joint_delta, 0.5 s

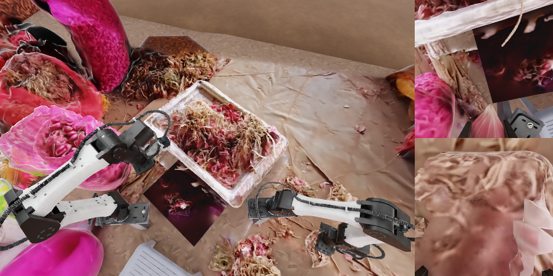R joints -117 137 45 5 -5 1, -117 -565 156, 4 -9 -99, -87 48 -8, 78. L joints -46 62 63 -77 -2 14, 144 168 531, 20 -17 -97, -85 -52 -9, 26. Camera -174 -36 1244, 50 -1 -86, -4 -100 -1

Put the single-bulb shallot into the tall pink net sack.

R513589458660515496495 L713500610436502572496
